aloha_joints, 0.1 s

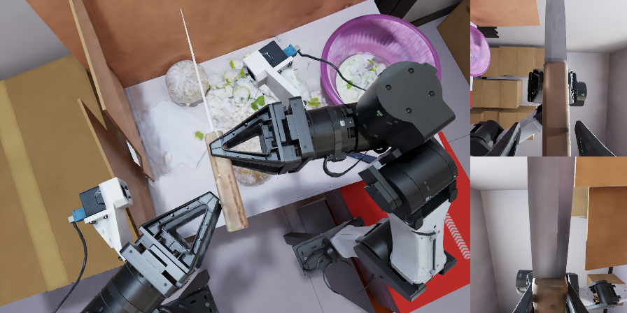R joints 13 90 142 -53 -64 90, 235 -22 609, 23 97 0, -2 0 -100, 30. L joints -30 78 133 -58 34 -91, 182 16 603, 43 -90 -4, 4 -2 100, 59. Camera 151 -2 999, 18 -8 -98, -40 -92 0
[-0.522, 1.353, 2.323, -1.016, 0.598, -1.582, 0.63, 0.225, 1.578, 2.486, -0.925, -1.117, 1.567, 0.32]

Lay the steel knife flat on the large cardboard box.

[-0.574, 1.381, 2.355, -0.988, 0.532, -1.585, 0.62, 0.225, 1.578, 2.486, -0.925, -1.117, 1.567, 0.00]
